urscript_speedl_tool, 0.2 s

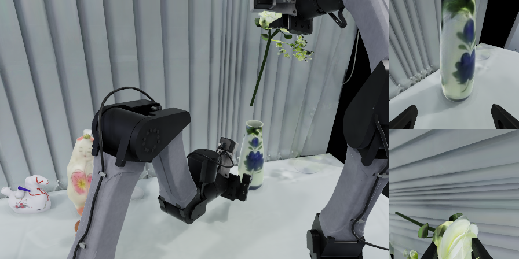R 175 76 755, -52 34 79, 0 -92 39, 34. L 107 470 718, 55 20 81, 82 0 -57, 92. Camera 560, 0 43 90, 100 0 0

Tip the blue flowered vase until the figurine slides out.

speedl(in_tool([0.001, -0.002, 0.002, 0.00, 0.00, 0.00]), a=5) # right
rq_move(255) # right
speedl(in_tool([0.000, 0.000, 0.000, 0.00, 0.00, 0.00]), a=5) # left
rq_move(0) # left
